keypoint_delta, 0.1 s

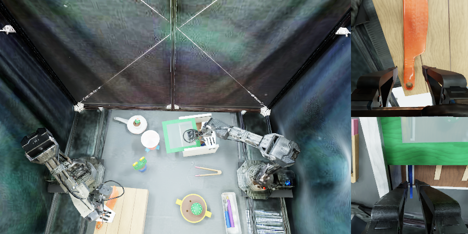R 199 1129 386, 4 100 -8, -14 9 99, 9. L -321 1105 21, -1 100 -1, 95 1 -30, 41. Camera 1220, 2 90 43, 100 -2 0

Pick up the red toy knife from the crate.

R500500500501500496499500504 L500509502504500498495500501
